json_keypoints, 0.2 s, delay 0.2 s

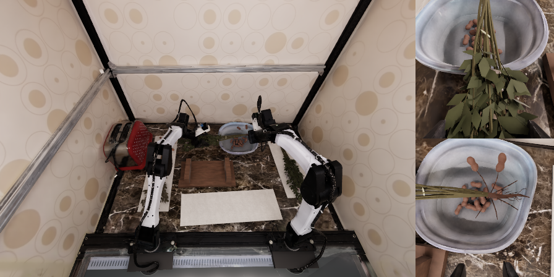R 459 -183 198, 57 10 -82, 16 -99 -1, 34. L 532 67 94, 11 -83 -54, -99 -8 -8, 72. Camera -127 67 896, 64 -1 -77, -1 -100 0
{"right": {"points": [391.3, -195.4, 295.7, 455.0, -156.6, 197.9, 463.8, -210.0, 197.4]}, "left": {"points": [519.0, 166.7, 158.7, 486.3, 63.1, 90.1, 577.8, 70.4, 97.2]}}

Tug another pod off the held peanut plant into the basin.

{"right": {"points": [380.4, -198.7, 302.0, 443.3, -160.5, 203.3, 452.0, -215.0, 203.2]}, "left": {"points": [524.9, 172.3, 118.5, 487.7, 58.9, 73.4, 574.6, 64.1, 72.7]}}
